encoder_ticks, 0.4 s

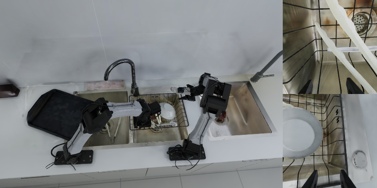R joints -21 116 73 -50 -41 -116, 363 -330 47, 20 62 -76, 97 -2 24, 36. L joints -65 128 93 -55 0 -68, 177 -67 3, 0 0 -100, 4 -100 0, 53. Camera -187 -38 942, 54 -3 -84, -4 -100 1
1809,3365,2882,1474,1586,725,36,1308,3503,3102,1422,2051,1279,53

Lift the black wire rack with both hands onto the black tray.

1809,3365,2882,1474,1586,725,35,1308,3509,3083,1445,2051,1278,54
